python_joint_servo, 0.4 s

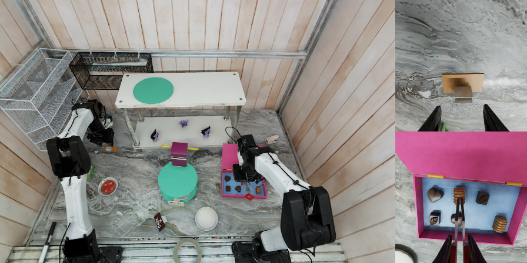R joints 9 83 55 -51 2 8, 270 -265 87, 16 0 -99, 2 -100 0, 20. L joints 8 143 130 -77 1 12, 481 370 53, 1 0 -100, -8 -100 0, 49. Camera -118 -57 882, 63 -2 -78, -2 -100 1
right.servo_j([0.161, 1.454, 0.952, -0.893, 0.036, 0.137])
right.gripper.move(0.020)
left.servo_j([0.146, 2.489, 2.272, -1.341, 0.010, 0.218])
left.gripper.move(0.049)

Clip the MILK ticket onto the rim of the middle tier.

right.gripper.move(0.013)
left.servo_j([0.140, 2.585, 2.403, -1.445, -0.009, 0.218])
left.gripper.move(0.050)
